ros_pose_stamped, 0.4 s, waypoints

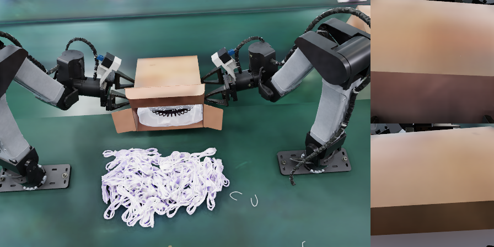R 223 -102 79, -7 98 -19, 93 0 -37, 86. L 231 114 73, -8 -98 -19, -92 0 39, 85. Camera -235 -30 809, 43 -1 -90, -6 -100 -2
right_pose: {position: {x: 0.2234, y: -0.1020, z: 0.0792}, orientation: {x: -0.624, y: -0.453, z: -0.336, w: 0.541}}
right_gripper: {position: 0.0861}
left_pose: {position: {x: 0.2311, y: 0.1138, z: 0.0734}, orientation: {x: 0.627, y: -0.450, z: 0.325, w: 0.546}}
left_gripper: {position: 0.0854}

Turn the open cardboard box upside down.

right_pose: {position: {x: 0.2964, y: -0.0948, z: 0.0784}, orientation: {x: -0.595, y: -0.502, z: -0.381, w: 0.500}}
right_gripper: {position: 0.0854}
left_pose: {position: {x: 0.2978, y: 0.1012, z: 0.0753}, orientation: {x: 0.590, y: -0.509, z: 0.374, w: 0.503}}
left_gripper: {position: 0.0858}
